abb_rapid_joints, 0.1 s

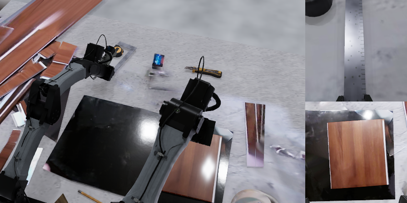R joints -12 77 99 -84 -6 -11, 274 -272 314, 46 0 -89, 0 -100 0, 92. L joints -5 156 136 -29 6 5, 666 155 26, 64 -16 -75, -22 -98 2, 22. Camera -194 -309 1035, 59 18 -79, 29 -96 0
T_ROB_R: MoveAbsJ [-12.5,77.1,98.5,-84.5,-5.8,-10.8], vmax, fine, tool0;
T_ROB_R: g_MoveTo 92.2;
T_ROB_L: MoveAbsJ [-5.2,155.7,136.0,-29.2,5.7,5.3], vmax, fine, tool0;
T_ROB_L: g_MoveTo 22.4;

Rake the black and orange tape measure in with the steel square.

T_ROB_L: MoveAbsJ [-5.0,156.7,138.0,-30.4,5.1,5.4], vmax, fine, tool0;
T_ROB_L: g_MoveTo 0.0;
